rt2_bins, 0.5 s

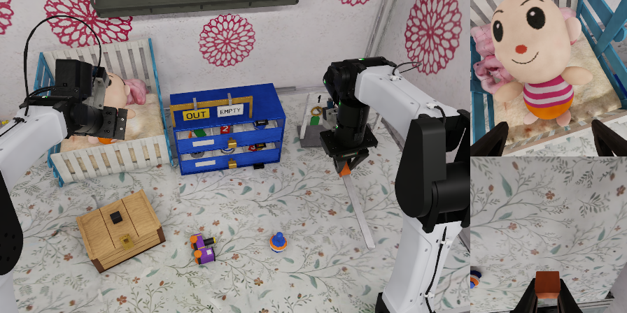R 348 -328 117, -4 -9 -99, 2 -100 9, 22. L 544 197 155, 68 -5 -73, -22 -97 -14, 91. Camera -119 2 745, 65 -12 -76, -18 -98 0

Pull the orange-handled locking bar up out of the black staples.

0 122 114 102 135 157 122 229 128 128 128 128 128 128 1
